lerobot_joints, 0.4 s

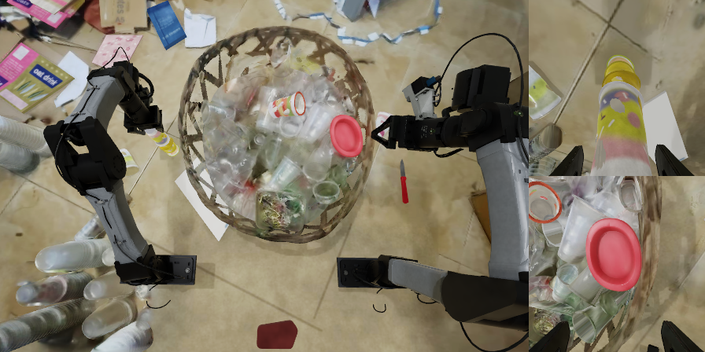R joints -7 87 85 -71 -24 -4, 328 -283 412, 33 37 -87, 8 -93 -36, 74. L joints 10 142 115 -69 -1 0, 441 390 182, -10 0 -99, 16 -99 -2, 60. Camera 82 2 964, 25 1 -97, 1 -100 -1
{"right_j1.pos": -7.0, "right_j2.pos": 86.6, "right_j3.pos": 85.0, "right_j4.pos": -70.5, "right_j5.pos": -24.0, "right_j6.pos": -4.4, "right_grip.pos": 80, "left_j1.pos": 9.9, "left_j2.pos": 141.6, "left_j3.pos": 115.1, "left_j4.pos": -69.4, "left_j5.pos": -0.8, "left_j6.pos": 0.3, "left_grip.pos": 65}

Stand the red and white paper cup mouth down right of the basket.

{"right_j1.pos": -7.0, "right_j2.pos": 86.6, "right_j3.pos": 85.0, "right_j4.pos": -70.5, "right_j5.pos": -24.0, "right_j6.pos": -4.4, "right_grip.pos": 80, "left_j1.pos": 9.9, "left_j2.pos": 140.7, "left_j3.pos": 117.3, "left_j4.pos": -72.1, "left_j5.pos": -0.7, "left_j6.pos": 0.4, "left_grip.pos": 84}
